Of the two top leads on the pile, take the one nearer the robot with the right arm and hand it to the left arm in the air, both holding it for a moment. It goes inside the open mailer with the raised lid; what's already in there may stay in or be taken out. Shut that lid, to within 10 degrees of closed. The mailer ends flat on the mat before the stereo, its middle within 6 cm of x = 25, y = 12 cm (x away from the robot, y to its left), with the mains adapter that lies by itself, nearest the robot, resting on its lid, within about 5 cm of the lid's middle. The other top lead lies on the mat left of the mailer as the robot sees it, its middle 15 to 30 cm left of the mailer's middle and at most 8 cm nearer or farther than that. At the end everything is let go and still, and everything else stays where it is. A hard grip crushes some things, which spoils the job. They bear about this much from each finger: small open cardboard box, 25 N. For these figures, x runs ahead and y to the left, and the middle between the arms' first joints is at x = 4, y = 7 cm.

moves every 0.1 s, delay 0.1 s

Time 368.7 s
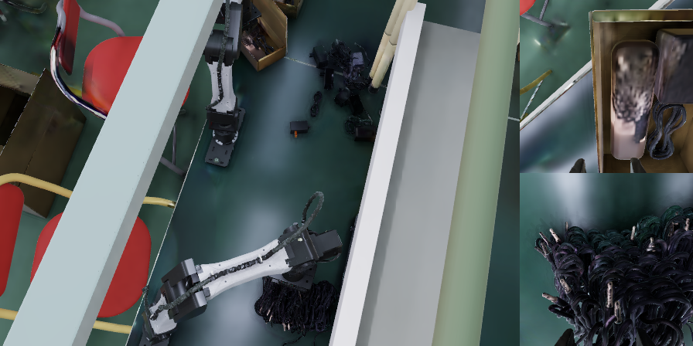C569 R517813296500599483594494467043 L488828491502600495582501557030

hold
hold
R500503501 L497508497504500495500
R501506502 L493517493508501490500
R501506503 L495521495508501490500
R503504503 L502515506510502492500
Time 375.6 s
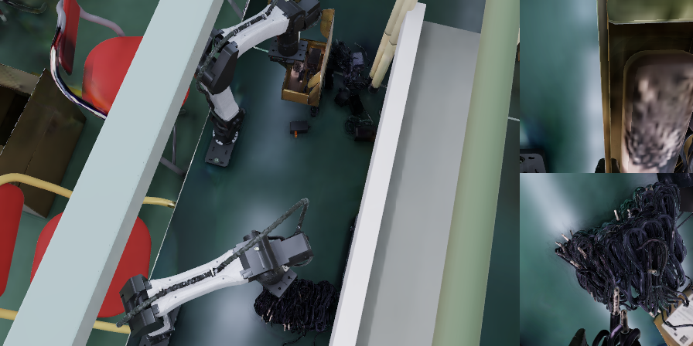C569 R508799296519598494572482433027 L523817451504600497596495471003

R497490501507509499490 L511510455497525502500
R497490501507509499490 L508511454497525502500
R497491501506508500490 L507512454497525502500
R497492502506508500490 L506512454498525502500
R497491502506508500490 L507511455498525502500
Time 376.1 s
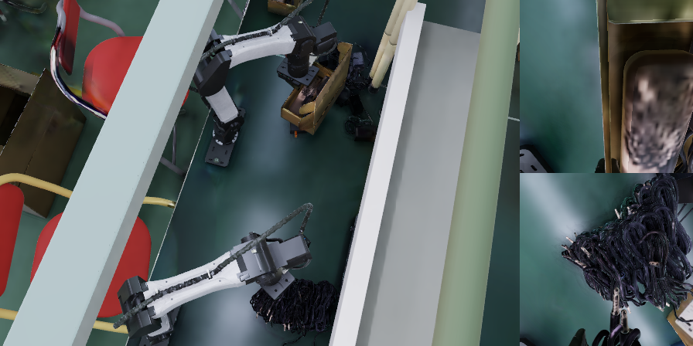C569 R507798296519598497565486426027 L529819433502600495581496441003

R498490502506509500490 L506512455498525502500
R498489501506509499490 L506512456498524502500
R498489501506509499490 L502513456498523502500
R497490502507509499490 L500513455498523502500
R497490502507509500490 L496515455499522502500
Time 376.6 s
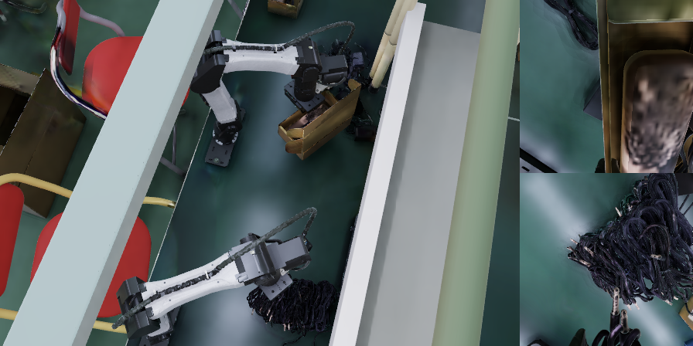C569 R506797297518598500558489419027 L531820415499600495558496419003

R497490502507508500490 L494515456499522502500
R498491501506508500490 L490515457499520502500
R498490502506508499490 L488514459499519501500
R498490502506509499490 L485514459499517501500
R498489502506509499490 L483513459499516501500
